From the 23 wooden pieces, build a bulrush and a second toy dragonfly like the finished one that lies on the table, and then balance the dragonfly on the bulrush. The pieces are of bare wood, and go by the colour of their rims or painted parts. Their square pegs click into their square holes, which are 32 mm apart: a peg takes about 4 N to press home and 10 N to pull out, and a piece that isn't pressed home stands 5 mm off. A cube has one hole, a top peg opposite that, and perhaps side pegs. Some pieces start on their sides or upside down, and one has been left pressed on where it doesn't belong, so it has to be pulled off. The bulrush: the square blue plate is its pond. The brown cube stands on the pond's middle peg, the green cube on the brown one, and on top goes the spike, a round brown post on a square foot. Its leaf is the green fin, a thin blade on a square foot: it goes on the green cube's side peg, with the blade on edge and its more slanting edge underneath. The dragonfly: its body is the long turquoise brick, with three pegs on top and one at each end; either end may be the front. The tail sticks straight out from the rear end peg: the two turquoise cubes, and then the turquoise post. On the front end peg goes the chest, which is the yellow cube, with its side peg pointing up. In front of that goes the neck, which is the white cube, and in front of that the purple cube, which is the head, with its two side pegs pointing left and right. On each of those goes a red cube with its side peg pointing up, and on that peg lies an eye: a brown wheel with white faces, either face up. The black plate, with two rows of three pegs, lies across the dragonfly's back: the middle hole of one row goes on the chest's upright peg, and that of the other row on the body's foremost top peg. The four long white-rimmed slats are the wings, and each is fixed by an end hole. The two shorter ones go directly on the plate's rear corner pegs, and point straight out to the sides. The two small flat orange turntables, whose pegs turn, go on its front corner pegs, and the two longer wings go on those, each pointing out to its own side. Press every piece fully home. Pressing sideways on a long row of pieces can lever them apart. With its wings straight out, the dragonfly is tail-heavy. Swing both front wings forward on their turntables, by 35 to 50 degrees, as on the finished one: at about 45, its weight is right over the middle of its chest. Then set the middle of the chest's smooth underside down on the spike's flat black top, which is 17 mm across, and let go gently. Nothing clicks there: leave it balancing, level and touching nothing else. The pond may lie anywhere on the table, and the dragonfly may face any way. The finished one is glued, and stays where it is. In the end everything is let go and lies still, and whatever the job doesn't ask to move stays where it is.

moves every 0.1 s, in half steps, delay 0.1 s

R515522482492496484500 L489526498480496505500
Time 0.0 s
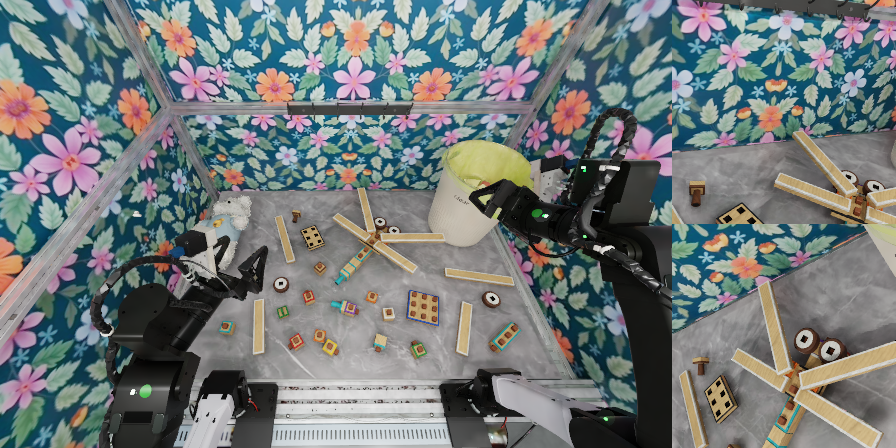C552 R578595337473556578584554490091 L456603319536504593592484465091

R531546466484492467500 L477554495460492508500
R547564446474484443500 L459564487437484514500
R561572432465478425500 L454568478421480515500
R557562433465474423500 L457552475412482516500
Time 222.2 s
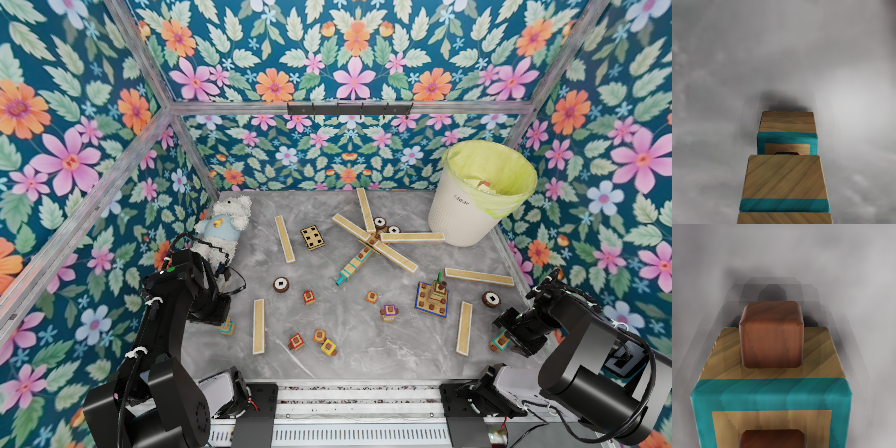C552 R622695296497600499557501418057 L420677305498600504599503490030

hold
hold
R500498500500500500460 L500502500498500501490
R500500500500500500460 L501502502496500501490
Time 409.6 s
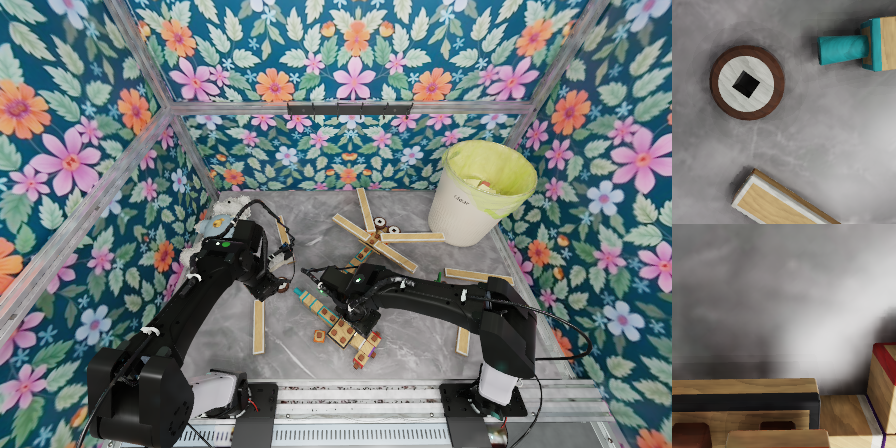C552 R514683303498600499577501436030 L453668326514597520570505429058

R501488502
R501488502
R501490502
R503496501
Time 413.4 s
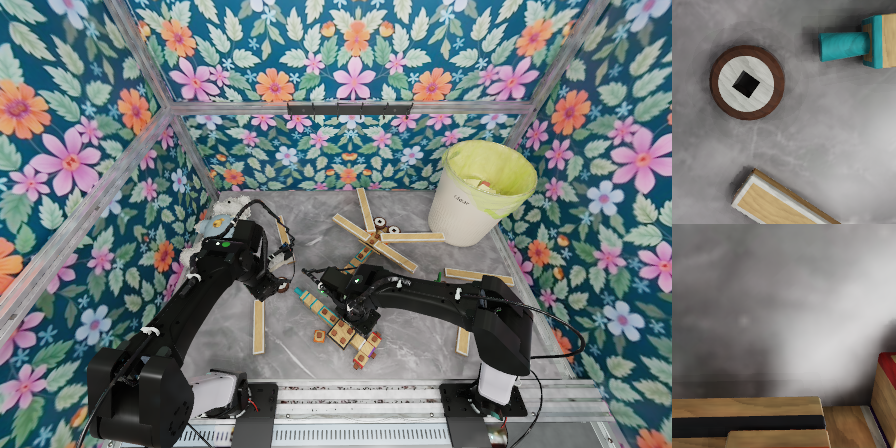C552 R514685303499600497577499436031 L453668326514597520570505429058

hold
hold
R502502499500500500514
R502502499500500500506
R502502499500500500505
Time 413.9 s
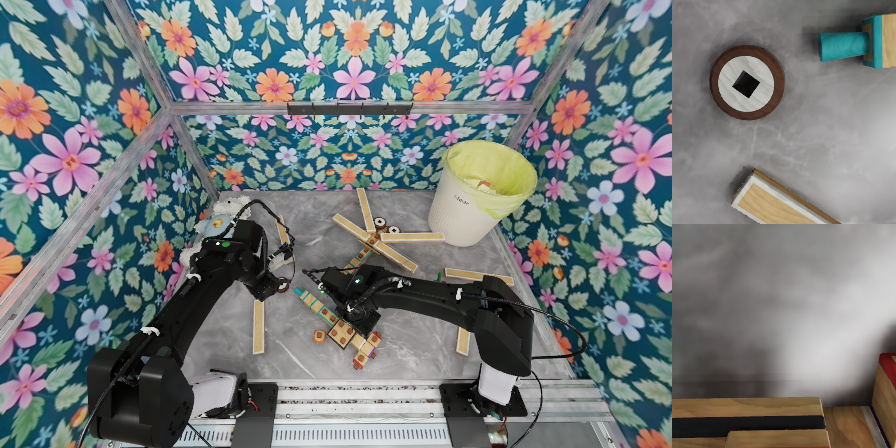C552 R514686303499600497577499436035 L453668326514597520570505429058

R496494501
R496492501
R496492501
R496492501
R496492501
R497492503
R497492503
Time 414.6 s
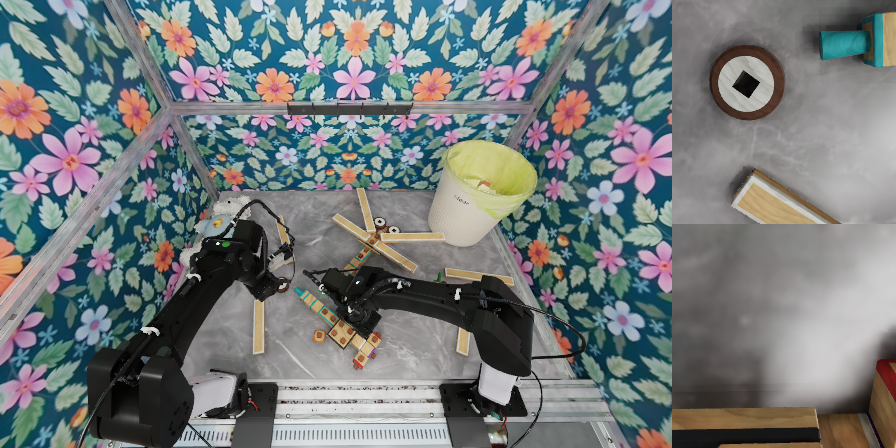C552 R514686303499600497577499436037 L453668326514597520570505429058

R498494501
hold
hold
hold
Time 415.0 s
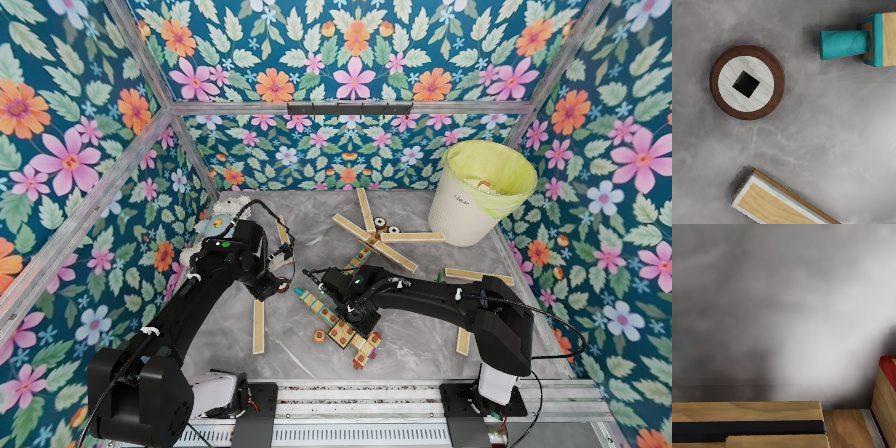C552 R514686303498600497577499436037 L453668326514597520570505429058

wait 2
R500496500
R504492499499500498500
R506484498
R506480498
R509470497499500496500
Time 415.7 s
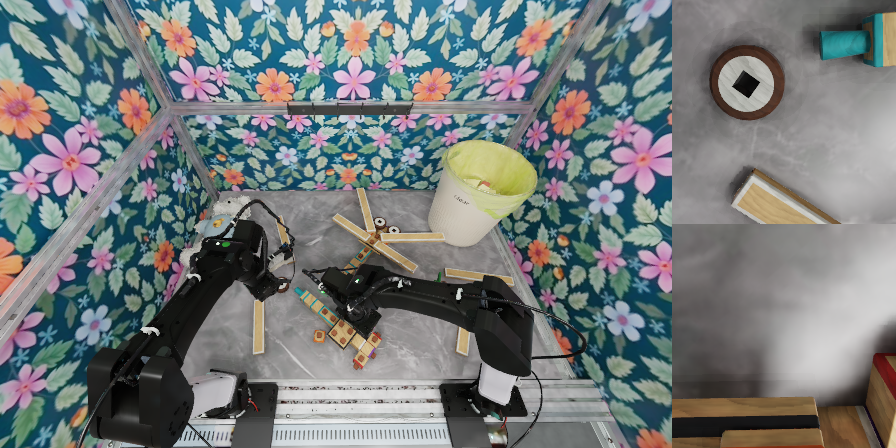C552 R514685303499600497577499436036 L453668326514597520570505429058

R513460493497498497500
R524438496 L517502483500514500500
R536420494496498495500 L536506468498526501500
R569400503499500498500 L566512439497560499500
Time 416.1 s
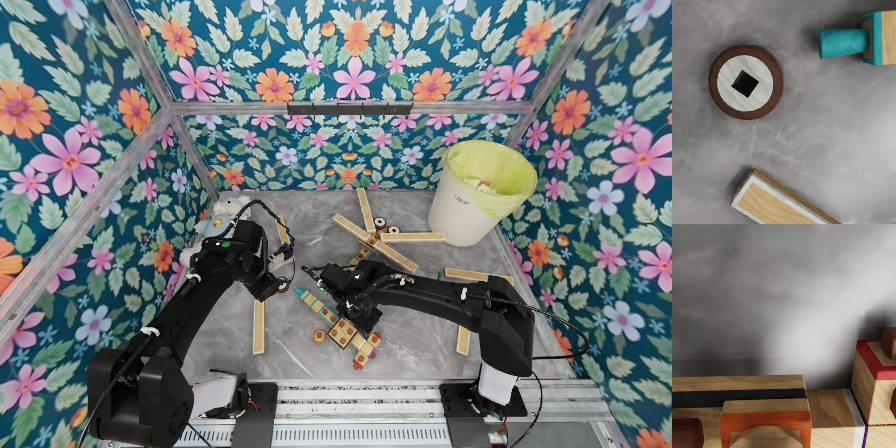C552 R516680303501600496577496436036 L453669326514597520569505427058

R598390514501502502500 L587516421495588498500
R634402521501504502500 L603520407492608496500
R650420522500506500500 L612522402491618493500
R660458516497504497500 L608526409493604492500
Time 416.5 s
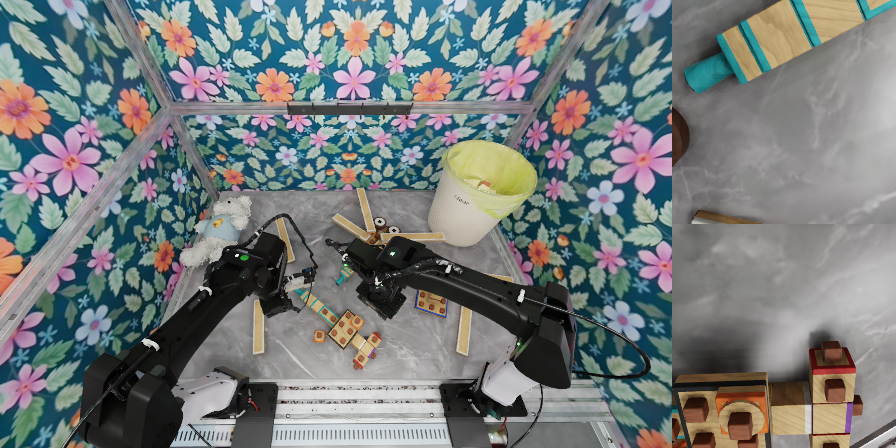C552 R529662308497600499574502432036 L467671314519598510532504405058

R663484513494502494500 L599528421495588491500
R663500513494502494500 L573538443494558494500
R660504514496502495500 L553544464494536494500
R656506515497502499500 L529540479494518496500
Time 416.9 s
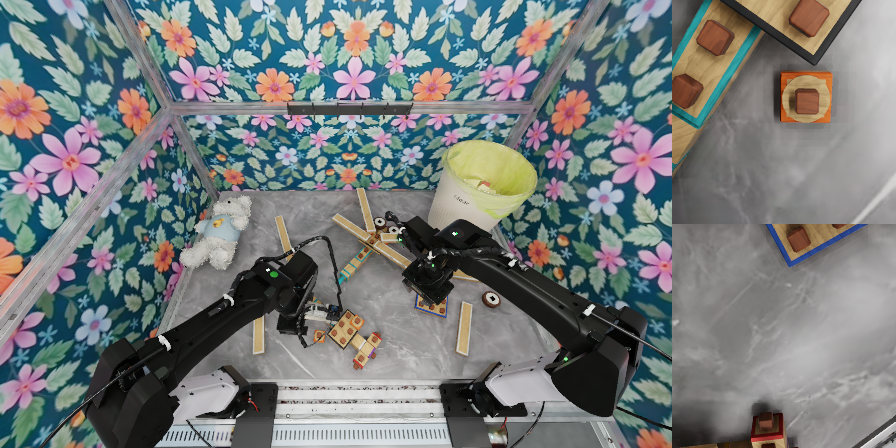C552 R556657314498600499566501425036 L481676302522597498487501401058

R655506518497502499500 L518532490494508496500
R654508522499502498500 L515518495496506495500
R652510528502502499500 L513512495496504495500
R651522532504502499500 L513508493496504495500
